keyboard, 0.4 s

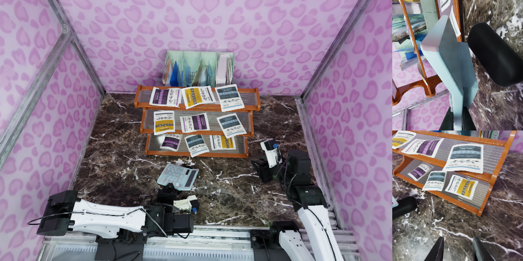R 230 770 338, -45 58 68, 88 14 46, 34. L -105 829 256, 6 49 87, -13 87 -49, 9. Camera 973, -1 85 53, 100 1 0

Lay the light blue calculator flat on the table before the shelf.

L> d45 r1 s6 i1 e5 x9
